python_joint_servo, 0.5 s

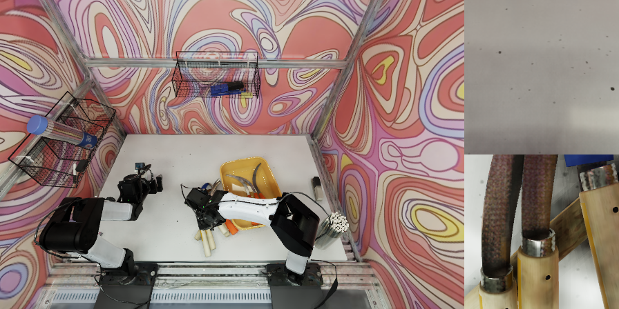R joints 62 101 68 -43 2 42, 173 21 77, 14 20 -97, 36 -92 -14, 27. L joints -1 89 22 41 -3 -1, 383 307 85, 89 4 -45, 4 -100 0, 93. Camera -139 -72 883, 64 0 -77, 0 -100 0
right.servo_j([1.091, 1.759, 1.192, -0.759, 0.028, 0.731])
right.gripper.move(0.027)
left.servo_j([-0.020, 1.562, 0.380, 0.721, -0.057, -0.013])
left.gripper.move(0.093)

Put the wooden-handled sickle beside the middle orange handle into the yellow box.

right.servo_j([1.079, 1.760, 1.166, -0.727, 0.003, 0.707])
right.gripper.move(0.026)
